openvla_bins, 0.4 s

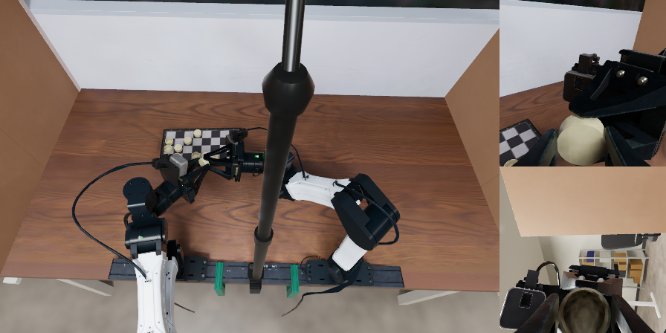R -110 -15 798, -99 -4 -12, -12 60 79, 30. L -129 -3 784, 65 -62 43, 76 51 -41, 30. Camera 996, 1 -51 -86

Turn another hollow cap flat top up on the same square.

128 128 128 128 128 128 78 127 127 129 128 127 126 67
